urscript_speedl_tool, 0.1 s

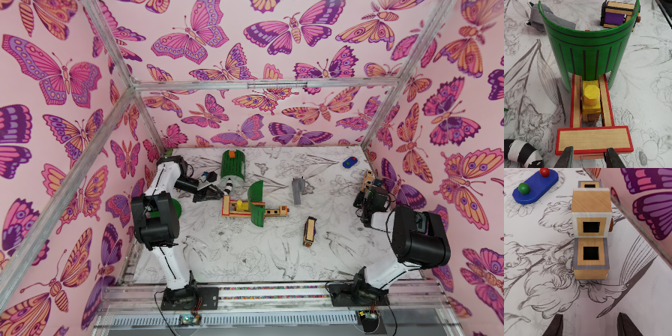R 516 844 496, 37 56 74, 90 -1 -44, 41. L -145 727 441, 83 56 -3, -4 -1 -100, 26. Camera 888, -1 78 62, 100 1 0

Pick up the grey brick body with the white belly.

speedl(in_tool([0.001, 0.004, 0.022, 0.02, 0.01, -0.05]), a=5) # right
rq_move(141) # right
speedl(in_tool([0.000, 0.000, 0.000, 0.00, 0.00, 0.00]), a=5) # left
rq_move(184) # left
